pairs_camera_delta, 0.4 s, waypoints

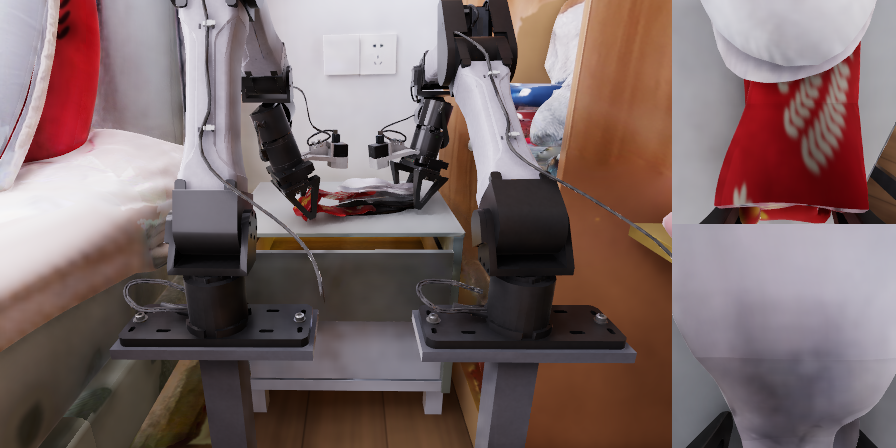R 148 -53 899, -26 94 21, -35 -29 89, 71. L -57 -30 829, 33 84 42, 37 30 -88, 55. Camera 285, -2 -94 -35

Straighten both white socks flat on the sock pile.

R: position x=-2 y=-3 z=+3 rotation rx=+1.5 ry=+0.6 rz=-0.3 grip=+1 | L: rotation rx=+0.0 ry=+0.0 rz=-0.1 grip=-41
